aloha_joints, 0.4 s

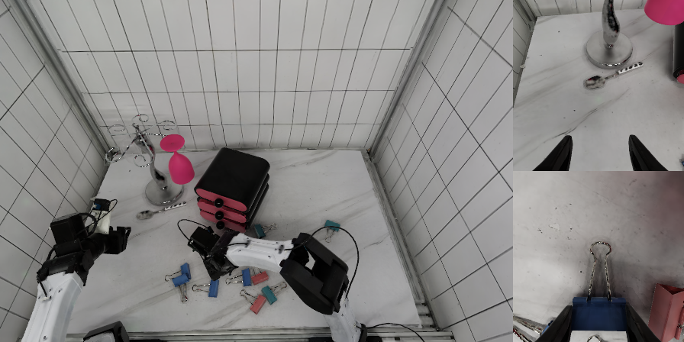R joints 59 116 79 -41 8 28, 234 48 22, 23 13 -97, 50 -86 1, 49. L joints 18 56 38 -26 17 15, 294 347 155, 75 -7 -65, -9 -100 1, 55. Camera -115 -57 901, 65 -1 -76, -1 -100 0
[0.307, 0.970, 0.664, -0.449, 0.299, 0.265, 0.60, 1.037, 2.018, 1.385, -0.711, 0.138, 0.492, 0.53]

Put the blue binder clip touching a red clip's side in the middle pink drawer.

[0.232, 0.936, 0.626, -0.399, 0.248, 0.226, 0.62, 1.011, 1.938, 1.422, -0.874, 0.158, 0.549, 0.05]
